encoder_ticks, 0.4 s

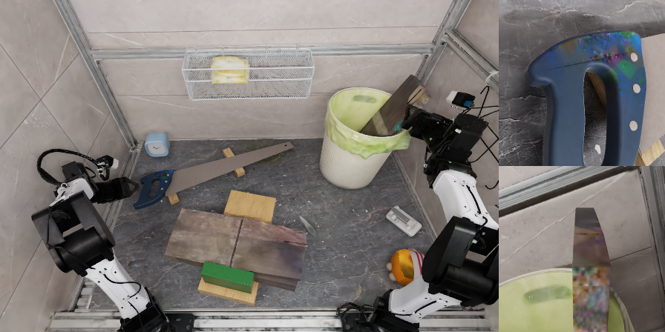R joints -23 89 72 15 -20 18, 486 -455 366, 100 -7 -6, -8 -94 -33, 81. L joints 36 108 74 -32 39 19, 409 463 114, 62 -34 -71, -1 -91 42, 44. Camera -134 34 876, 64 1 -77, 0 -100 -2
1783,3065,2862,2218,1826,2248,81,2455,3273,2891,1680,2494,2261,44

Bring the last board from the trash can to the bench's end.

1800,3188,2977,2235,1842,2258,80,2455,3273,2891,1680,2494,2261,44
